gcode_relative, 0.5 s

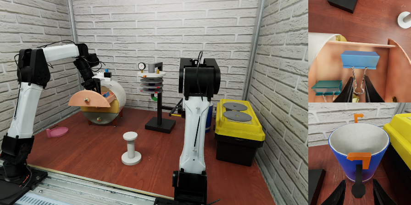R 473 -310 126, 88 -20 -42, -22 -98 0, 45. L 393 201 218, 7 -38 -92, -97 -23 2, 19. Camera -350 -300 462, 92 24 -32, 25 -97 0

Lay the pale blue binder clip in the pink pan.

T1 G91 G1 X0.0 Y0.0 Z0.0 A0.0 B0.0 C0.0 S44.8
T2 G91 G1 X0.1 Y0.2 Z0.3 A-0.1 B0.0 C-0.1 S0.0
